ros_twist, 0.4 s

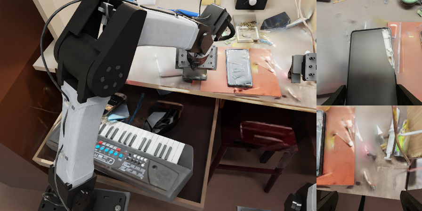R 375 -315 90, 51 0 -86, 0 -100 0, 91. L 451 -11 50, 58 3 -82, 3 -100 -2, 73. Camera -85 -5 560, 57 14 -81, 14 -99 -8

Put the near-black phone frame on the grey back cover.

right_twist: {linear: {x: 0.001, y: 0.000, z: 0.000}, angular: {x: 0.00, y: 0.00, z: 0.00}}
right_gripper: {position: 0.092}
left_twist: {linear: {x: -0.008, y: -0.112, z: -0.007}, angular: {x: 0.02, y: 0.02, z: -0.08}}
left_gripper: {position: 0.062}
